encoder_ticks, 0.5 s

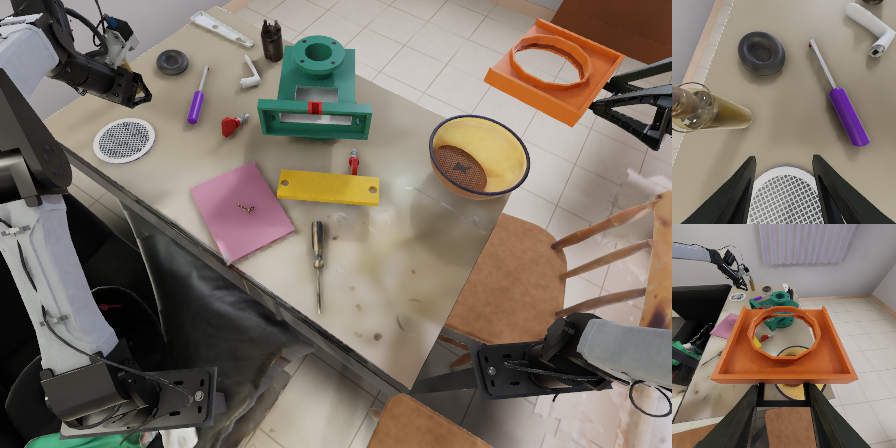R joints -34 73 79 -76 -60 -67, 274 -322 322, 64 61 -47, 70 -71 2, 52. L joints 14 144 127 -44 20 35, 594 404 65, 52 -22 -82, -43 -90 -3, 59. Camera -26 46 605, 46 -7 -89, -8 -100 4
1656,2875,2950,1183,1366,1282,52,2210,3691,3497,1543,2276,2448,59

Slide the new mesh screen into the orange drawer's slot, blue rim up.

1656,2875,2950,1183,1366,1282,12,2219,3686,3471,1541,2270,2442,60
